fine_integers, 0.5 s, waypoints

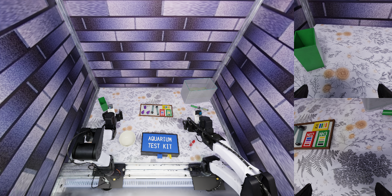R 278 -240 113, 76 20 -61, 5 -97 -26, 83. L 380 330 101, 92 17 -34, 17 -98 -4, 94. Camera -143 68 886, 65 0 -76, 0 -100 0
27806,-23960,11311,-26106,946,-12267,8253,38033,33017,10089,-24611,-1741,-17224,9440

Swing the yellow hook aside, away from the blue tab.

21579,-20320,12136,-26582,1508,-9204,4623,38034,33017,10090,-24611,-1741,-17224,9440
